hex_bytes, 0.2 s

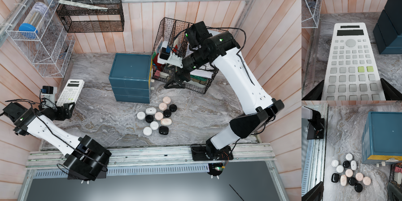R 60 510 421, -69 72 4, 8 1 100, 97. L -405 636 368, 13 56 82, 99 -4 -13, 82. Camera 844, -1 86 52, 100 1 0

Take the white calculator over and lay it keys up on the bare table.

80080080080080080000070B7AE8B085B8137ED958
